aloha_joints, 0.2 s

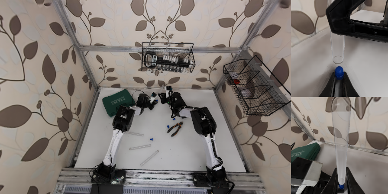R joints 20 141 90 39 -19 14, 591 -27 97, 75 63 -19, 56 -77 -31, 14. L joints -20 151 100 22 31 15, 575 4 12, 54 -74 -40, -81 -59 0, 14. Camera -98 69 918, 63 3 -78, 2 -100 -1
[-0.353, 2.628, 1.741, 0.388, 0.534, 0.253, 0.15, 0.341, 2.466, 1.565, 0.687, -0.332, 0.240, 0.15]

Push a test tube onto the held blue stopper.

[-0.353, 2.628, 1.741, 0.388, 0.534, 0.253, 0.00, 0.347, 2.495, 1.557, 0.720, -0.324, 0.241, 0.00]
